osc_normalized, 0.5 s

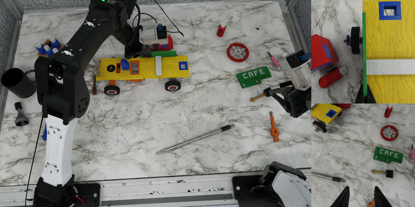R 235 -310 212, 58 33 -74, 49 -87 0, 35. L 439 38 104, -2 -51 -86, -100 2 2, 4. Camera -24 27 790, 38 -1 -93, -5 -100 -1

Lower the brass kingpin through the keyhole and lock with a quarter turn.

[0.000, 0.000, 0.000, 0.000, 0.000, 0.000, 0.20, -0.001, -0.004, 0.002, 0.000, 0.000, 0.000, 1.00]
